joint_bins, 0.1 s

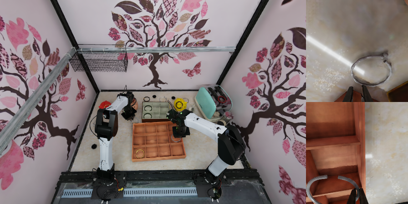R joints 38 96 72 -70 6 38, 230 -149 89, 1 -14 -99, 1 -99 14, 6. L joints -12 125 100 -68 6 -52, 397 209 40, -6 -8 -100, 66 -75 2, 13. Camera -123 47 883, 64 -1 -77, -1 -100 0

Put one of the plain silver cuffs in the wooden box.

128 128 128 128 128 128 0 128 128 129 128 128 128 32
